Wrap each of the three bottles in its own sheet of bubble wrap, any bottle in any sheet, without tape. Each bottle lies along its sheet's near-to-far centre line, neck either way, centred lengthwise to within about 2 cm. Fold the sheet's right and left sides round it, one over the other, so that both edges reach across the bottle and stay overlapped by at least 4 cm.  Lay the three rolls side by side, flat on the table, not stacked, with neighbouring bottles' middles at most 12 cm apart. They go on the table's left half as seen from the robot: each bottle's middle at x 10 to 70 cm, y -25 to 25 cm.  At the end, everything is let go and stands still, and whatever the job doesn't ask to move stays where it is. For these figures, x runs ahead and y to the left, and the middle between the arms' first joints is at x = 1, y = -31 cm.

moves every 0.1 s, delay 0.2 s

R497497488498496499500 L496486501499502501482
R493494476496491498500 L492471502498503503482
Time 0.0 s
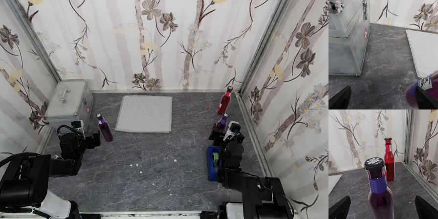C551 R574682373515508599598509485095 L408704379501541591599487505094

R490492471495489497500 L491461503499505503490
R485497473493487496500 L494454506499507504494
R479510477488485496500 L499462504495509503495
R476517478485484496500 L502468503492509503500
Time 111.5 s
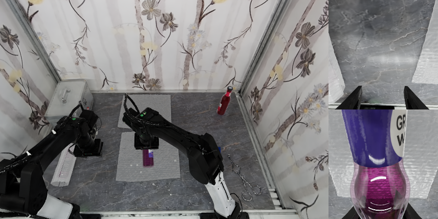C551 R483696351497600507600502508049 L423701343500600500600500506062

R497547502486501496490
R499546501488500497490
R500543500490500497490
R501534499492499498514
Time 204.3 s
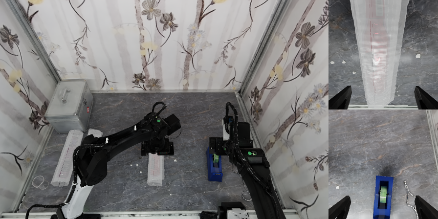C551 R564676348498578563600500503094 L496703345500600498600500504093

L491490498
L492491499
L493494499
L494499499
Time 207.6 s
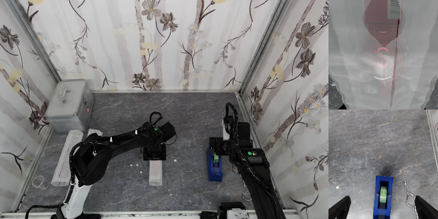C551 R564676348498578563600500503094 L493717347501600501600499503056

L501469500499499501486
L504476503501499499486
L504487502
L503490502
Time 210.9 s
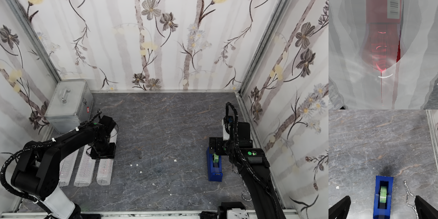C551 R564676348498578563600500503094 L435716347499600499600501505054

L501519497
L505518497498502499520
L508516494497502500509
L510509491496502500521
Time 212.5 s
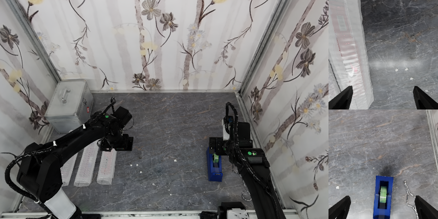C551 R564676348498578563600500503094 L453698351502600507600498501087

L497517486490499504500
L497520487490499504500
L499520490492500503500
L500520491492500502500
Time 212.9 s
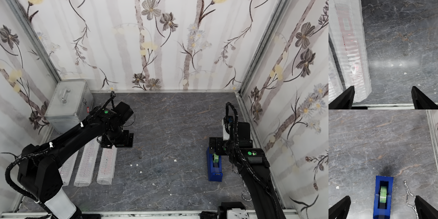C551 R564676348498578563600500503094 L455692351502600507600498502084

L500518492493500502500
L500513494495500501500
L501506497
hold
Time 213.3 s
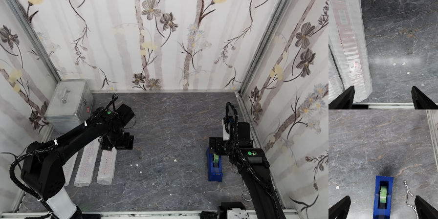C551 R564676348498578563600500503094 L454696349499600501600501503084

hold
hold
hold
hold
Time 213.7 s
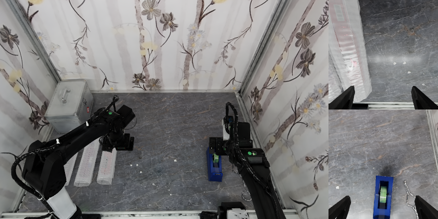C551 R564676348498578563600500503094 L454697348499600500600501503084

hold
hold
hold
hold
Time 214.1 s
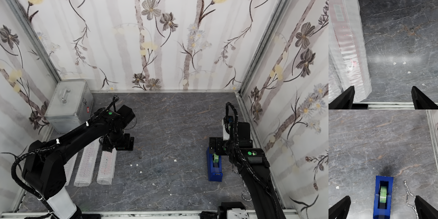C551 R564676348498578563600500503094 L454697348499600500600501503084

hold
hold
hold
hold
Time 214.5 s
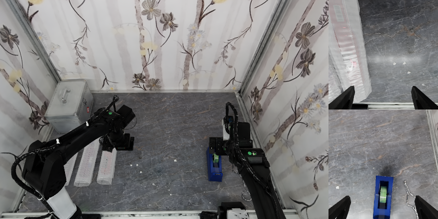C551 R564676348498578563600500503094 L454697348500600500600500503084

hold
hold
hold
hold
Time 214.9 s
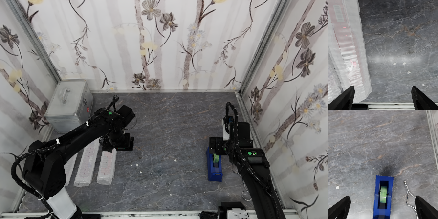C551 R564676348498578563600500503094 L454697348500600500600500503084

done
